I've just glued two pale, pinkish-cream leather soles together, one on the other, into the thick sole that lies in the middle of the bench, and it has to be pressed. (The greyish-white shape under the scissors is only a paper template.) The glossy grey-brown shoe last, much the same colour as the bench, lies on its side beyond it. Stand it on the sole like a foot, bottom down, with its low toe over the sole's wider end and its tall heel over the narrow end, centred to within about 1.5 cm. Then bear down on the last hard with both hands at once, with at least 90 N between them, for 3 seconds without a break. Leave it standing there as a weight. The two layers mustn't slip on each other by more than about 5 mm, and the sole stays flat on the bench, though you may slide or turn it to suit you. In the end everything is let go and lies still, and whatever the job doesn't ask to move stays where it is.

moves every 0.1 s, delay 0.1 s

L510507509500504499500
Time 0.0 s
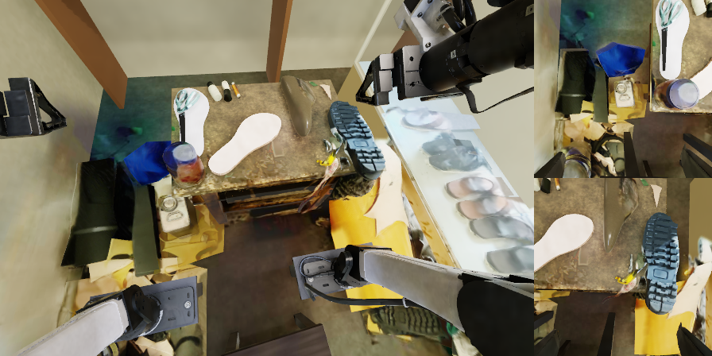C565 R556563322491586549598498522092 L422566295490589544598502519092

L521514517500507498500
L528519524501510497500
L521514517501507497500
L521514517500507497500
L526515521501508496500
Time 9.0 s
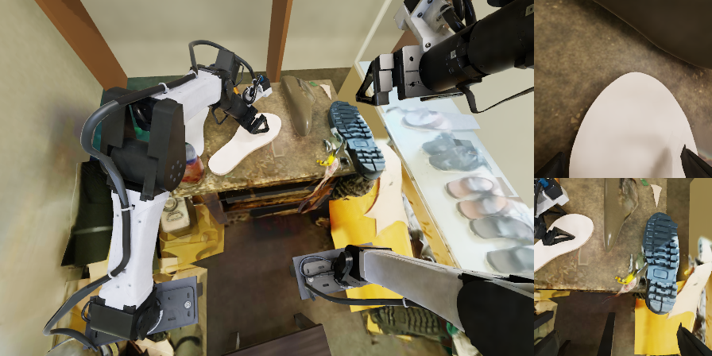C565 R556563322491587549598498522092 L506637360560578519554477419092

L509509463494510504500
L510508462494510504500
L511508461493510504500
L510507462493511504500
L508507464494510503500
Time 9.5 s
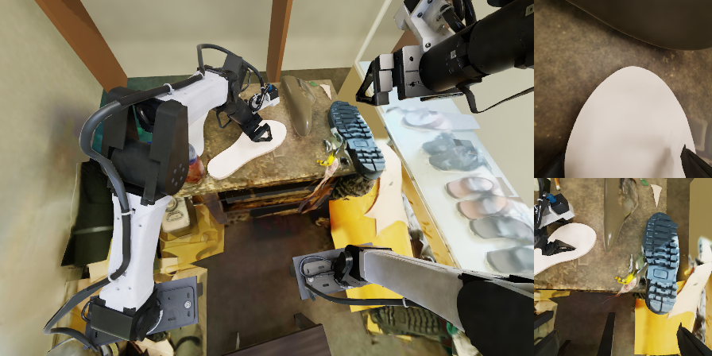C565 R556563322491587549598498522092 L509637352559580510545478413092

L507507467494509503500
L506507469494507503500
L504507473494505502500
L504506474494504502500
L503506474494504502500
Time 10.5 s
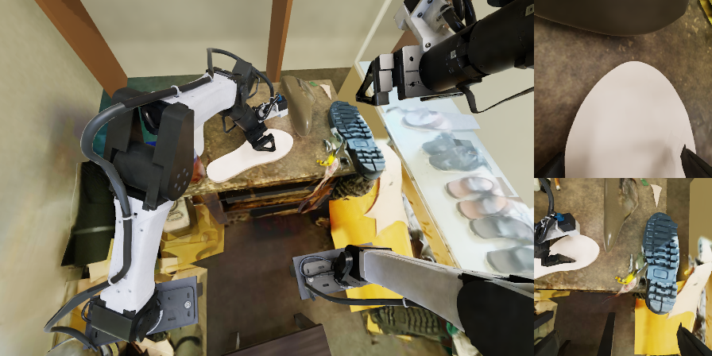C565 R556563322491587549598498522092 L513637343558582501533478408092

L501506480494502502500
L500506481494501502500
L500506482494501502500
L500506482494500502500
L500506482494500502500
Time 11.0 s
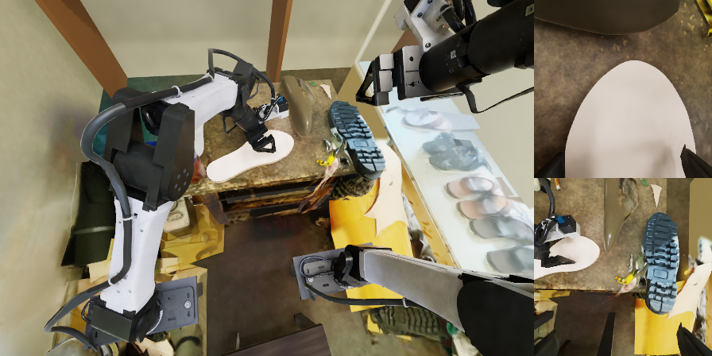C565 R556563322491587549598498522092 L513637342557582500531478408092

L500506482494500502500
L500506482494500502500
L500506482494500502500
L499506485495500502500
L498506487495500502500
L498506487495500502500
L498506488495500502500
L497506481495501502500
L495505475495502503500
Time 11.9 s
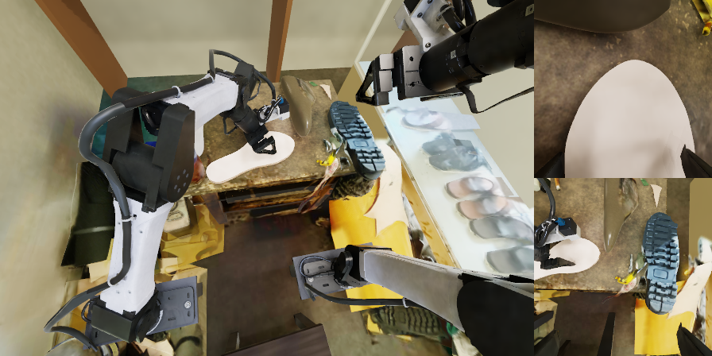C565 R556563322491587549598498522092 L513637341557582499530477408092

L493506470495503503500
L492505471496503503500
L493505471497503503500
L493506472497503503500
L495505472497504503500
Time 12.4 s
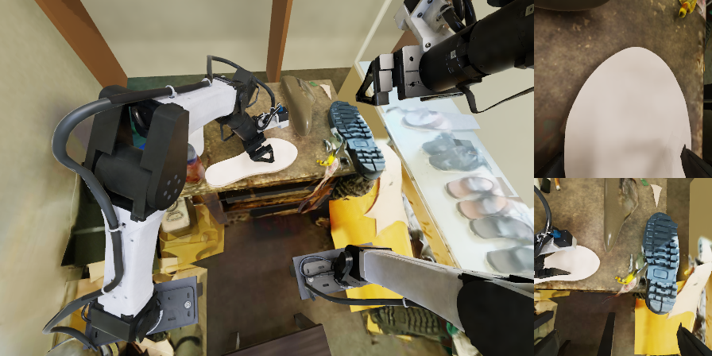C565 R556563322491587549598498522092 L512637333556582494527475407092

L496505472497504504500
L497505473497504504500
L497505475498503504500
L496505478498502503500
L495505483498501503500
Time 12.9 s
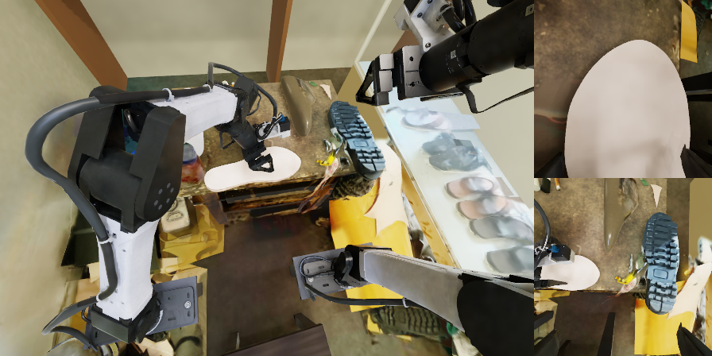C565 R556563322491587549598498522092 L512637325555583490522474406092

L495505485498501503500
L496505485498501503500
L496505483498501504500
L496505485498501504500
L496505486498501503500
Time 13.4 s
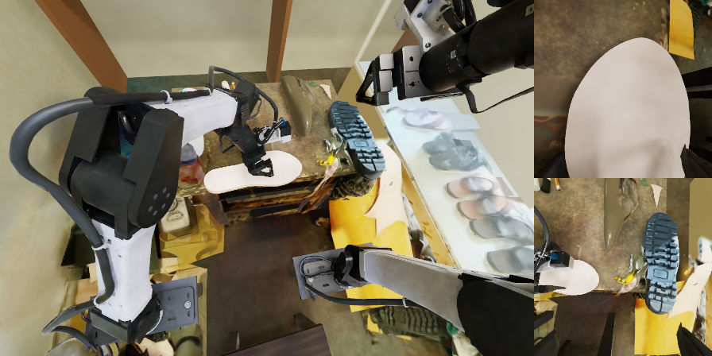C565 R556563322491587549598498522092 L512637321555583489520474405092

L495505487499501503500
L495505488498500503500
L495505489498500503500
L495505491498500503500
L495505491498500503500
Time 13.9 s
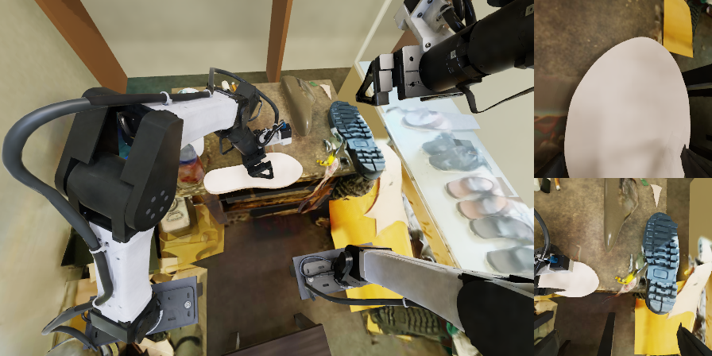C565 R556563322491587549598498522092 L512637320554583489519475405092

L496505491498500503500
L495505491498500503500
L495505491498500503500
L495505491498500503500
L495505491498500503500
L495505491498500503500
L496505493498499503500
L496505495499499503500
L496505496499499503500
L496505496499499503500
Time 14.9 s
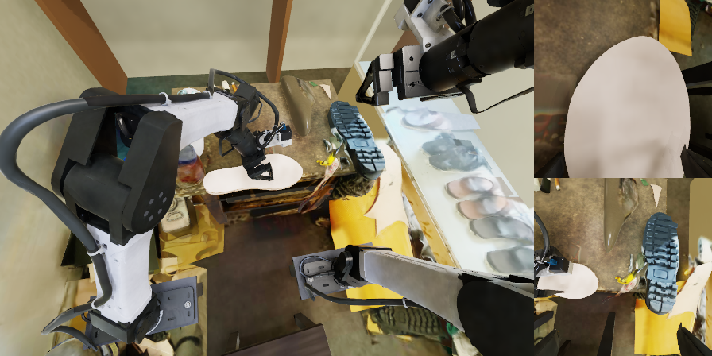C565 R556563322491587549598498522092 L512637319554583488518474405092

L496505497498499503500
L496505497498499503500
R500510511498501503500 L496503502499499503500
R500520522496502506500 L495501507499499503500
R500530530494503509500 L495499512499498503500
R499534531492503512500 L494493518502498502500
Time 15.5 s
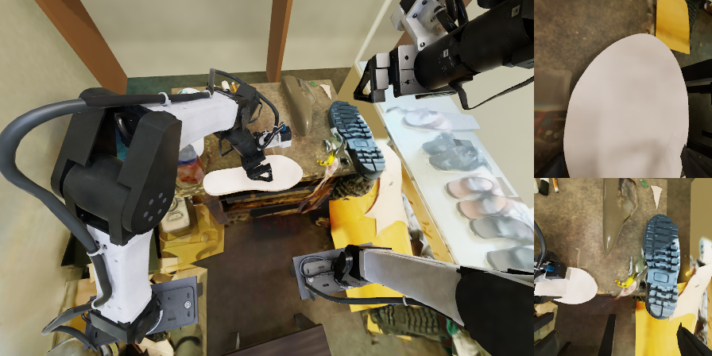C565 R557567326489587548598500521092 L511636318553584486519472406092

R497532531492504513500 L492487522504498502500
R496530531493504514500 L492481524506498502500
R496530531493504514500 L486473526508497502500
R496530530493504514500 L479468526509496502500
R496530531493504514500 L474461526510496502500
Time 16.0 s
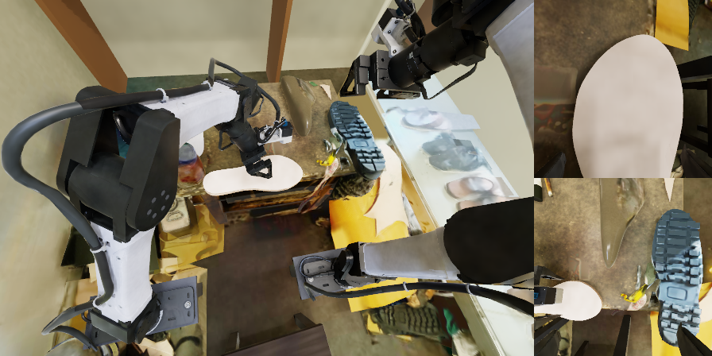C565 R557580339480590540598515516092 L509633319549586484520471406092

R496528532494504514500 L470452528513496502500
R497525533495504513500 L468445528515496501500
R497521535497504513500 L466444528516496501500
R497508528500503510500 L474456525514497500500
R497508527500503510500 L472459523514498501500
